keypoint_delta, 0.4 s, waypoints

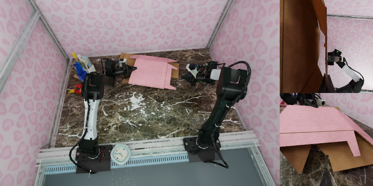R 266 798 608, -86 37 36, 39 -1 92, 0. L -52 793 687, 96 5 28, 2 -100 9, 2. Camera 869, -2 85 52, 100 3 0

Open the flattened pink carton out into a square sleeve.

R500500498499499501499500501 L500471502499499499500491501
